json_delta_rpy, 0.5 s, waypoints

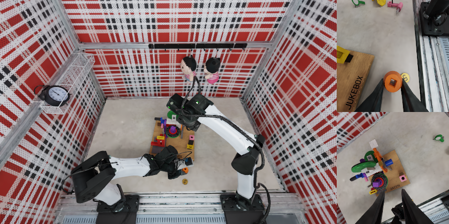R 310 -52 274, 45 -14 -88, -52 -85 -14, 36. L 143 -25 73, 6 -71 -70, -100 -8 0, 36. Camera -126 56 880, 64 0 -77, -1 -100 0

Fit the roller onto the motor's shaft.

{"right": {"position": {"x": 0.0, "y": 0.1, "z": 0.0}, "rotation": {"roll": -0.1, "pitch": 0.2, "yaw": 0.0}}, "left": {"position": {"x": 19.9, "y": -10.2, "z": 40.0}, "rotation": {"roll": -11.3, "pitch": 7.2, "yaw": 5.4}, "grip": 0.00}}
